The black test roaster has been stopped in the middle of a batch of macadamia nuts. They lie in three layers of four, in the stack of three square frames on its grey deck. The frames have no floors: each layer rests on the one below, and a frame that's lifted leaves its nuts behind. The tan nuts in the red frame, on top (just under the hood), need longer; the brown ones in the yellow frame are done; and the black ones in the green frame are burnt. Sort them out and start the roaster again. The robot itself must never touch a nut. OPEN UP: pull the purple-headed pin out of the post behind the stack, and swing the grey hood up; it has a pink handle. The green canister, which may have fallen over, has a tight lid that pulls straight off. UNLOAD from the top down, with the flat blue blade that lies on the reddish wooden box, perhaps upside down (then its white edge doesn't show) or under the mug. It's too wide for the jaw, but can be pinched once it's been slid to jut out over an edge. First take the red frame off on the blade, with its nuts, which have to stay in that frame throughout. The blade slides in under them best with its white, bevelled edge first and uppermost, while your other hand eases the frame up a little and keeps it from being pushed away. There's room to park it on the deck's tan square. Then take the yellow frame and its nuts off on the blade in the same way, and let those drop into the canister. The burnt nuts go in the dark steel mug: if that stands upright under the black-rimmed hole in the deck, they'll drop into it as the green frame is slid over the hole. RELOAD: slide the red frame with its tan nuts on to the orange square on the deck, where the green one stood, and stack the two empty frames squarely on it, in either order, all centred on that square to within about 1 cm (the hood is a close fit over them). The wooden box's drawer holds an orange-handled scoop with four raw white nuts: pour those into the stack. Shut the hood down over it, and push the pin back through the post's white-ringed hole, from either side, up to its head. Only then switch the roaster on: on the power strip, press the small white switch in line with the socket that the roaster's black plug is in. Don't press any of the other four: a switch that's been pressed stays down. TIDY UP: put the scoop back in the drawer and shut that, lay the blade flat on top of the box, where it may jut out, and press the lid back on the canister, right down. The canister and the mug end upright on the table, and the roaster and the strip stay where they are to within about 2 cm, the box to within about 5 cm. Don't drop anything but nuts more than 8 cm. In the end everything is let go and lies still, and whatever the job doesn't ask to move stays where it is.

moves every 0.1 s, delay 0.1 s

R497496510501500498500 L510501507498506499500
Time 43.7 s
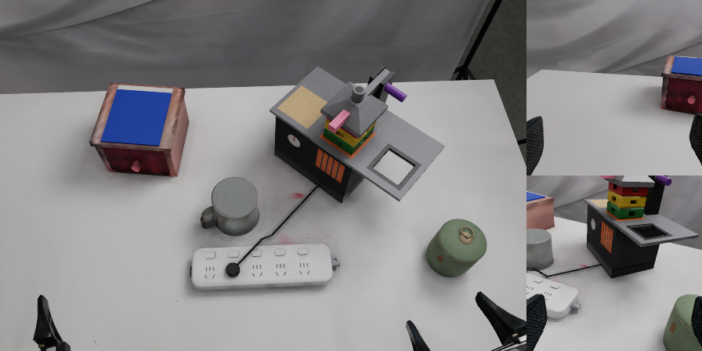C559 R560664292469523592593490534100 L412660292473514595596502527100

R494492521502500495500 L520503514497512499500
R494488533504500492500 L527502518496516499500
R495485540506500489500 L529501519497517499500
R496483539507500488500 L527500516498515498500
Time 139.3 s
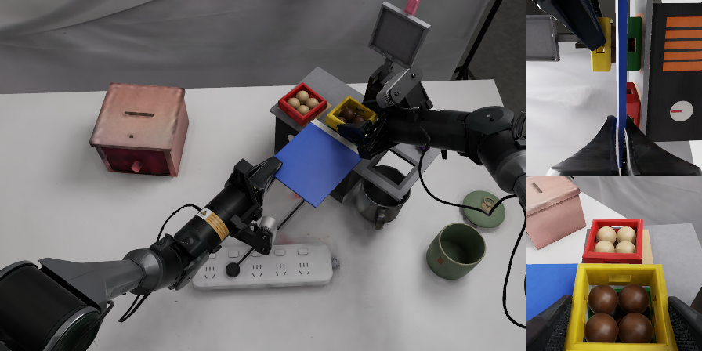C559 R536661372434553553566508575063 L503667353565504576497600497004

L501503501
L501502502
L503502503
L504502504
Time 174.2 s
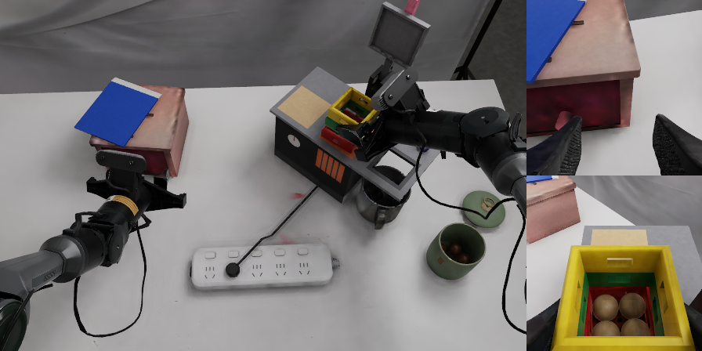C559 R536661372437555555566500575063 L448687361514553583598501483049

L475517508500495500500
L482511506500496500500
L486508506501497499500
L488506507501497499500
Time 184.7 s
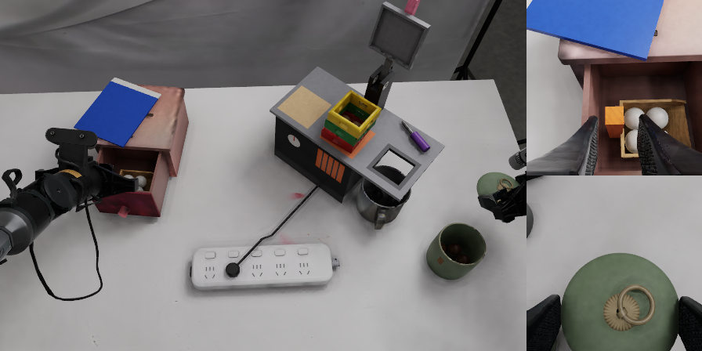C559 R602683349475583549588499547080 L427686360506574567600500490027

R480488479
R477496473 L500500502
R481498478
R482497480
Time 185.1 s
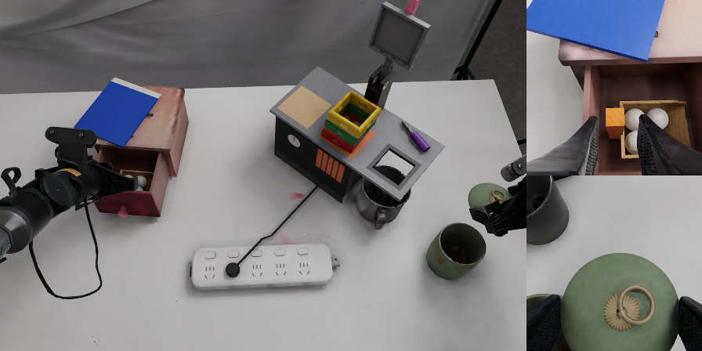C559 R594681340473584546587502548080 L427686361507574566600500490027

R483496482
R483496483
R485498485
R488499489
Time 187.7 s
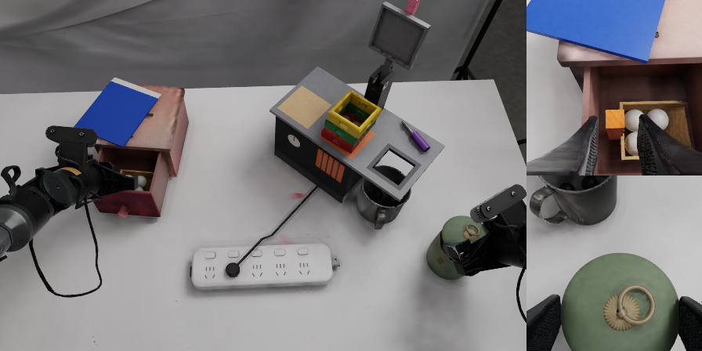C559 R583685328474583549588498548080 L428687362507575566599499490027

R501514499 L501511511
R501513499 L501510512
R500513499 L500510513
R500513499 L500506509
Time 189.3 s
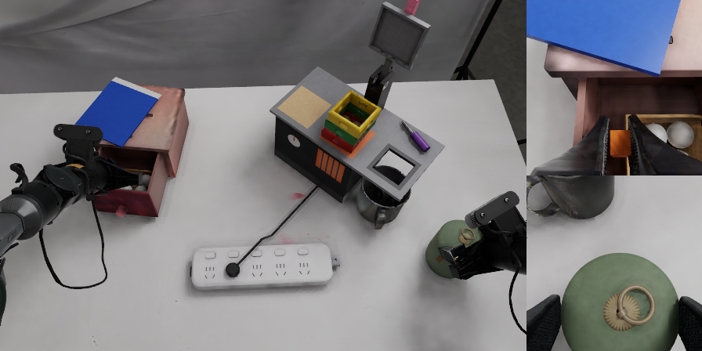C559 R584690329474583550588499548080 L427692366507575566600500491014

R500503498 L501477498
R500502498 L501470499
R500502498 L501467500
R500502498 L501467500
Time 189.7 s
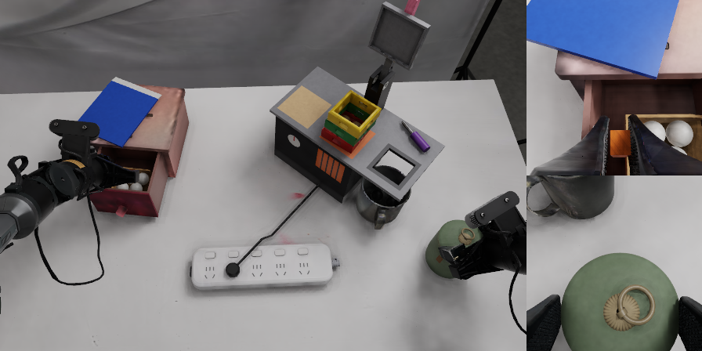C559 R584690329474583550588499548080 L427686366506575565600500490014

R500502499 L501468500
R500502499 L501469499
R500502499 L501470499
R500502499 L500476499
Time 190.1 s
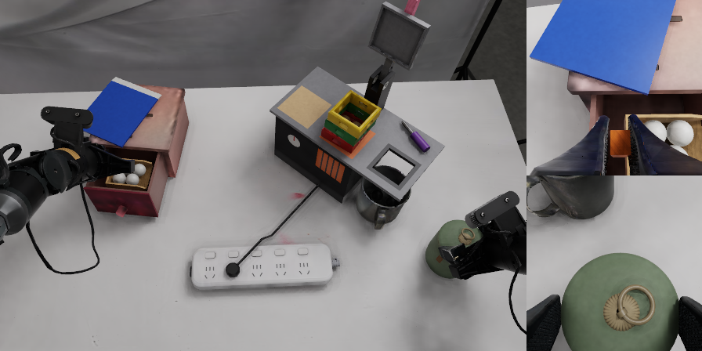C559 R584690329474583550588499547080 L427678365506575565600500490014

R500502498 L500479500
R500502499 L500481500
R500502499 L500481500
R500502499 L500481500
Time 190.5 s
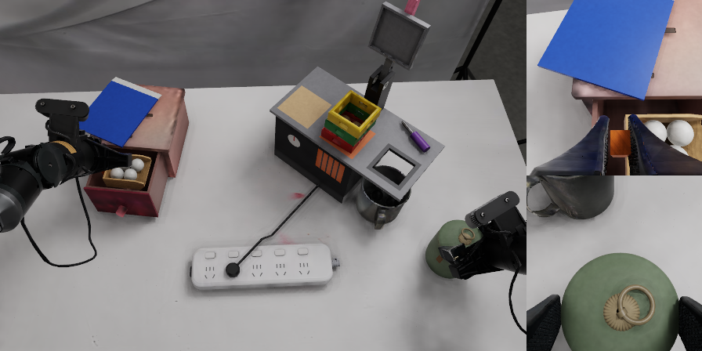C559 R584690329474583550588499547080 L427675365507576565600500490014

R499502498 L500483500
R500502499 L500483500
R500502499 L500482500
R499502498 L500482500
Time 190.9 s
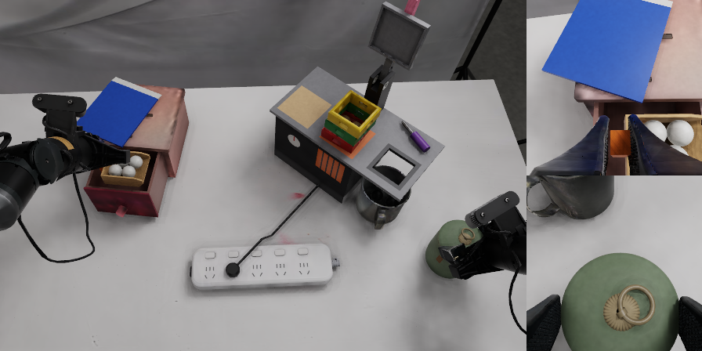C559 R584690329474583550588499547080 L427672365507576565600500490014

R500502499 L500485500
R500502499 L500488500
R499502498 L500490500
R499502499 L500490501
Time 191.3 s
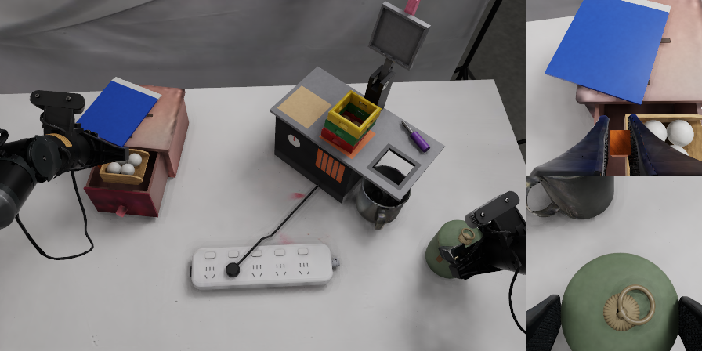C559 R584690329474583550588499547079 L427671365507576565600500490014

R500502498 L500490501
R499502498 L500492501
R499502498 L500495500
R500502498
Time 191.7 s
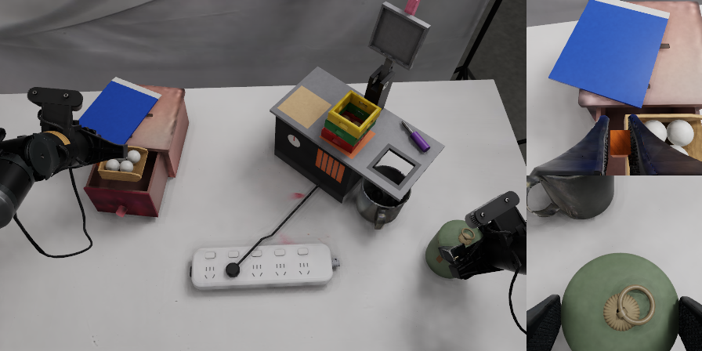C559 R584690329474583550588499547079 L426668365506575566600500490014

R500502499
R499502499
R500502499
R500502498
R499501498
R499502499
R500502499
R500502499
R499502498
R500502498
R500502499
R499502499
R500502498
R500502498
R499502499
R500502499
R500502498
R499502498
R500502499
R500502499
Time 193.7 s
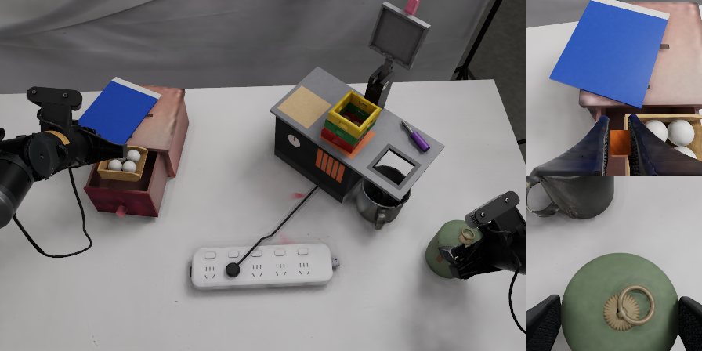C559 R584690329474583550588499547079 L426668365506575566600500490014

R499502498
R500502498
R500502499
R499502499
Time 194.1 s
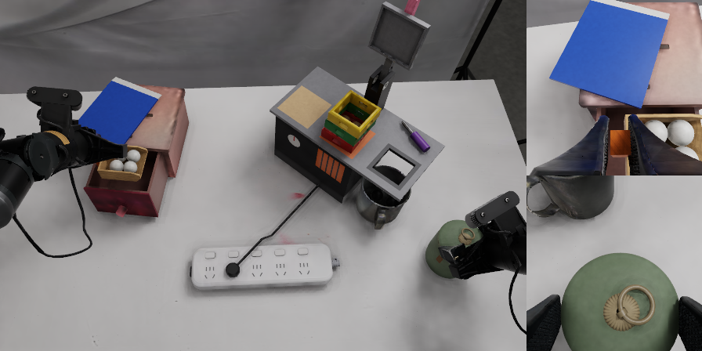C559 R584690329474583550588499547079 L426668365506575566600500490014

R500502498
R500502498
R499500499 L510492500502501499490
R499498499 L520484500504501499490
L530477500505501498490
L536474500506501498490
L531477500505501499490
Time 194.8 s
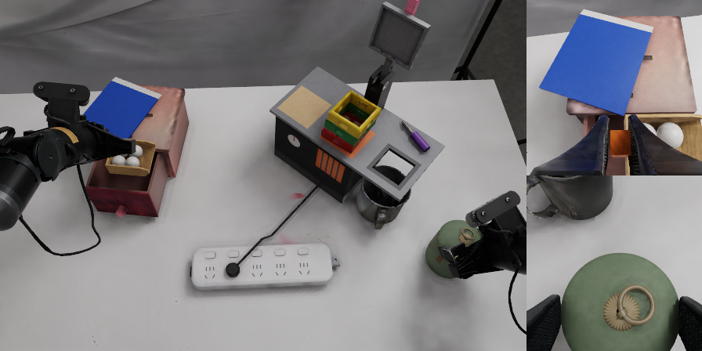C559 R584690329474583550589500546079 L434662366508571570599499490014

R500499499500498499517 L531479501505501499490
R500499499500498499517 L533479501505502499490
R500499499500498499513 L531482501504502499490
R501483502 L533482502505502499490
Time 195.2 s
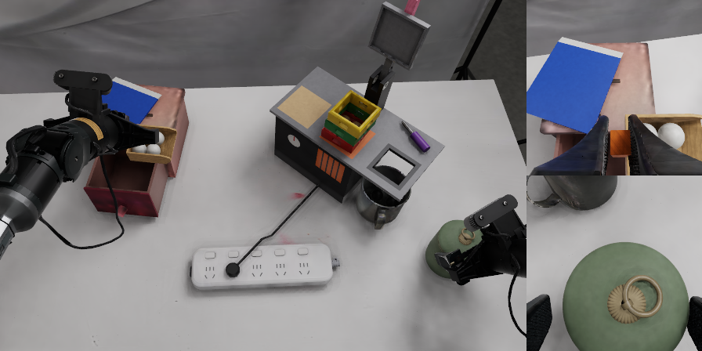C559 R584692327474585547588501548094 L443656366509568573599499489014

R502471503504500500500 L536483503505501499490
R502469502504500500500 L533486503505501499490
R501463505503501499500 L535487505505501499490
R499459508502503497500 L536489507505502500490
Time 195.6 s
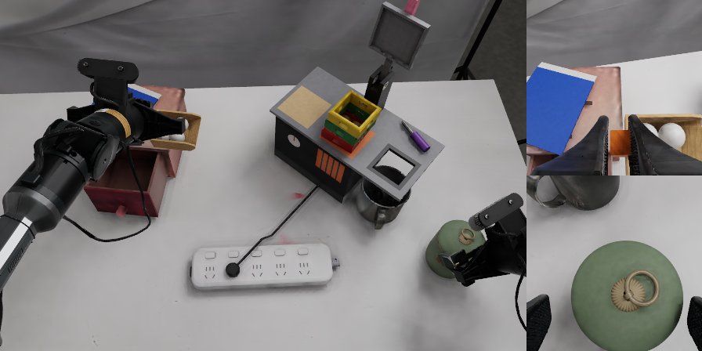C559 R584686326474585547588501547094 L454648368511561578599499487014

R498461509502503497500 L533493507505502500490
R493461516505506495500 L534494507505502500490
R490460524508509494500 L536494508506502499490
R490459528509511494500 L536494508506503499490
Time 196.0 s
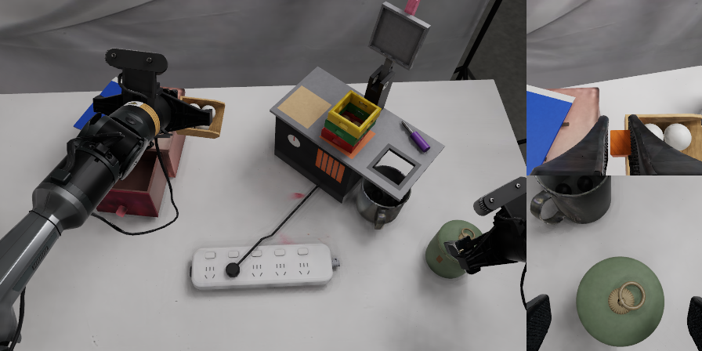C559 R582677328481586547590497543094 L465644371512556582599500486014

R491456533514512495460 L539493509507504499490
R491454534517512497460 L542491510508504499490
R491457531517511499460 L538492509508504498490
R490456530519510501476 L540492508509505498490
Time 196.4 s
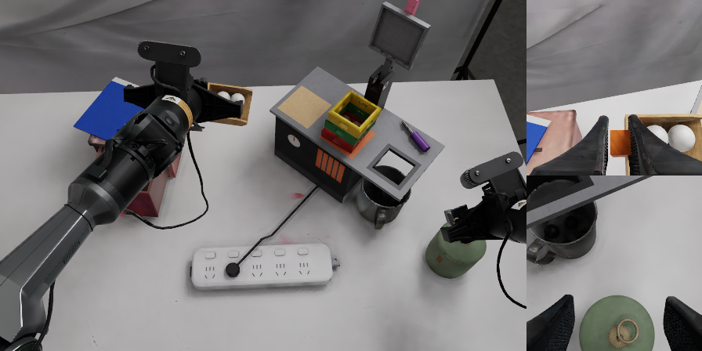C559 R579668336491581558595489530049 L477640374515549586599501483014

R489454530521509502489 L543492509509506498490
R490457527520507502500 L539494507508506498490
R490455526521506504500 L541493506508507497490
R489453526522506505500 L542492507509508497490
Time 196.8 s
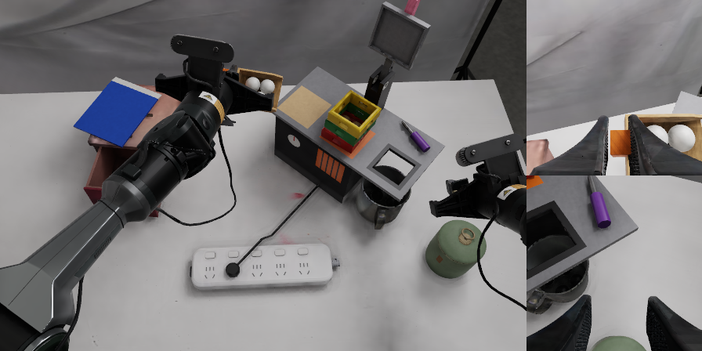C559 R576661343495572570597488519038 L488637377520540590598500478014

R490455523520505505500 L538493506508507498490
R490454523521505506500 L541492504509508498490
R491452524522505507500 L543491504510509498490
R492456520520504506500 L538493503508509498490
